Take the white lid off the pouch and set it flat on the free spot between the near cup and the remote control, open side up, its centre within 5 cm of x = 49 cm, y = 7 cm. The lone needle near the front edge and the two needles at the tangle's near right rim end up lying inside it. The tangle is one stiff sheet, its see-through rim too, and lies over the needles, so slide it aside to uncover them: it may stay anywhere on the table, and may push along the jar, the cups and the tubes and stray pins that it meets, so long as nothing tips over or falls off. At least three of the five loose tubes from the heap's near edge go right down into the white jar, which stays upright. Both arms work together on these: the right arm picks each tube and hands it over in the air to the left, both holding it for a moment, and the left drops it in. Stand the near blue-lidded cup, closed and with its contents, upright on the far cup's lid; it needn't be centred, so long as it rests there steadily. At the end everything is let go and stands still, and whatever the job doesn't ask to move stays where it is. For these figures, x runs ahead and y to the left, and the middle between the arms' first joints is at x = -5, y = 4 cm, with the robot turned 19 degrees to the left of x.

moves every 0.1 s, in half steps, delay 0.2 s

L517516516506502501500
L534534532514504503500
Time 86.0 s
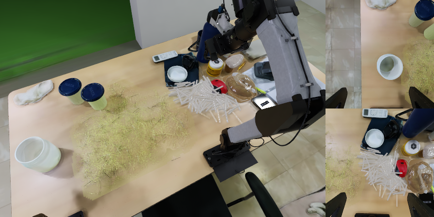C558 R547607375482588544592500540092 L372616291479588542590501543092

L548544542518506504500
L555544539519504505500
L553542539519502505500
L551546536518500504500
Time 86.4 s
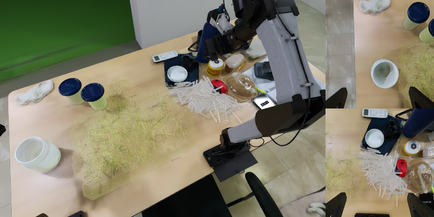C558 R547607375482588544592500540092 L377623297479584550592500538092

L547546538518498504500
L545546537518498504500
L545546537518498504500
L545546537518498504500
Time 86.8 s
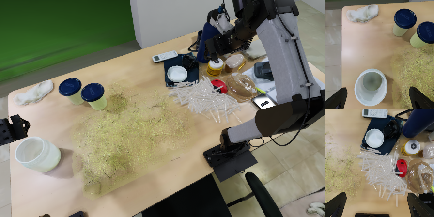C558 R547607375482588544592500540092 L386632306480577561594499534092

L543548537518498504500
L541548536517498506500
L541548536517498506500
L541546536517498506500
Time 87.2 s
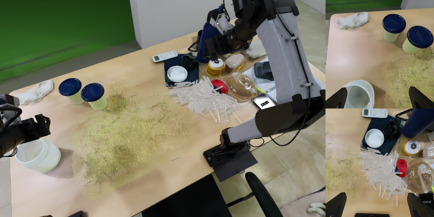C558 R547607375482588544592500540092 L394641315480569570595497530092

L541548536517496508500
L540556538515496508500
L538558538512496509500
L537560537512496509500
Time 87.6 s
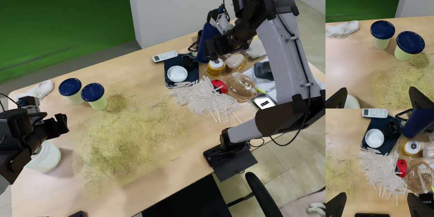C558 R547607375482588544592500540092 L403648324481558579596496526092

L537558537514498509500
L539558536514498509500
L539560536512498511500
L539560536512498511500
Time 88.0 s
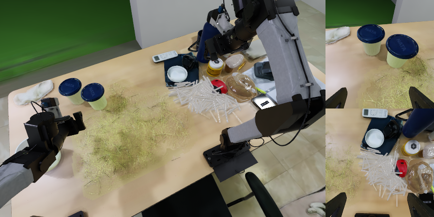C558 R547607375482588544592500540092 L410657333480548586597497524092

L522544520506496510500
L517540514504496509500
L520530521510498509500
L526534522508500508500
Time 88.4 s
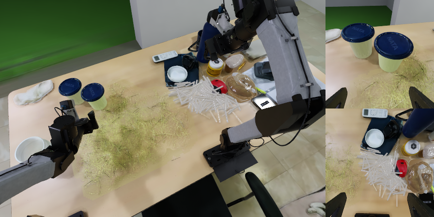C558 R547607375482588544592500540092 L417665340480541589597498523092

L514534509500500508500
L511524507502500509500
L512516511506500508500
L516522510504500509500
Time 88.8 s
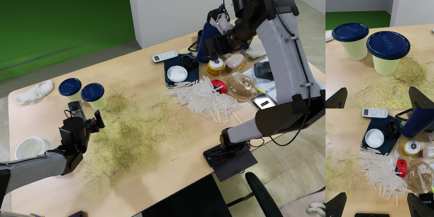C558 R547607375482588544592500540092 L420669344480535591597498522092

L513522507500500508500
L510514509502500509500
L512508511504500507500
L514508511504500507500
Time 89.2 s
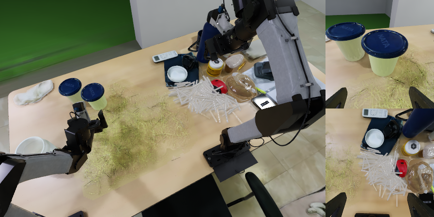C558 R547607375482588544592500540092 L422672346480533592598499522092

L513506513505500505500
L509498512505500505500
L508494510
L508488510
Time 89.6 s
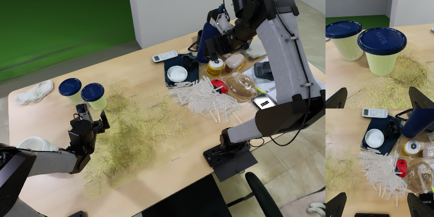C558 R547607375482588544592500540092 L423675346479532593598500522092

L508488510
L506488510
L508488510
L506490510
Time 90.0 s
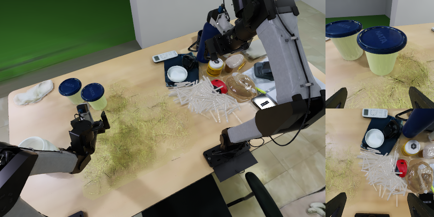C558 R547607375482588544592500540092 L423675347479531593598501522092

L503494507
hold
hold
hold
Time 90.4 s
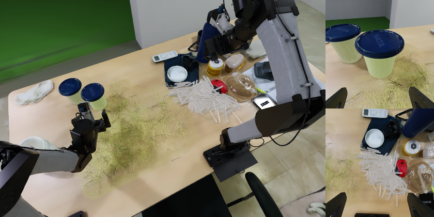C558 R547607375482588544592500540092 L424674348479529593598502522092

L497514522
L494528544
L489540557
L484542560
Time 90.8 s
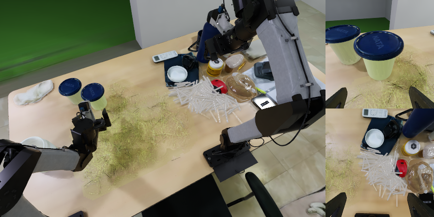C558 R547607375482588544592500540092 L424675350479528593598502522092

L482532561
L484524560
L489514540
L490510535
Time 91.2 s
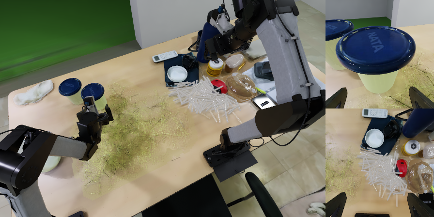C558 R547607375482588544592500540092 L423681360477529593597502523092

L490512533
L488514534
L487514522
L488512518
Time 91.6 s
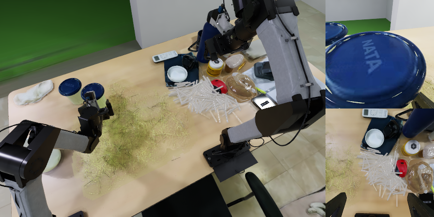C558 R547607375482588544592500540092 L422681367478527594597502523092

L488512516
L488512518
L488514518
L488514518
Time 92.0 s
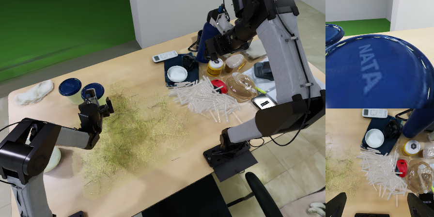C558 R547607375482588544592500540092 L422682370478527594597502523092

L488512518
L489512512
L490510506
L491512502
